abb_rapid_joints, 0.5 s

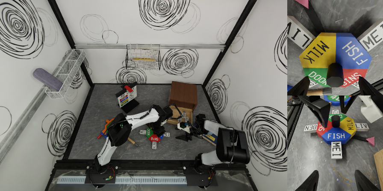R joints -9 84 35 -47 -58 -95, 202 -191 72, 8 84 -53, 99 -11 -2, 60. L joints -58 121 101 -72 0 -8, 216 -32 72, -2 3 -100, -76 -65 0, 85. Camera -137 52 894, 64 -1 -77, 0 -100 1
T_ROB_R: MoveAbsJ [-8.9,84.1,35.0,-47.1,-58.0,-95.2], vmax, fine, tool0;
T_ROB_R: g_MoveTo 60.3;
T_ROB_L: MoveAbsJ [-58.4,121.3,101.0,-71.9,0.1,-7.8], vmax, fine, tool0;
T_ROB_L: g_MoveTo 85.1;

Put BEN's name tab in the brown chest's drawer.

T_ROB_R: MoveAbsJ [-8.6,83.1,35.7,-47.8,-58.2,-95.2], vmax, fine, tool0;
T_ROB_R: g_MoveTo 60.5;
T_ROB_L: MoveAbsJ [-58.2,120.5,99.7,-69.6,0.0,-7.1], vmax, fine, tool0;
T_ROB_L: g_MoveTo 86.2;
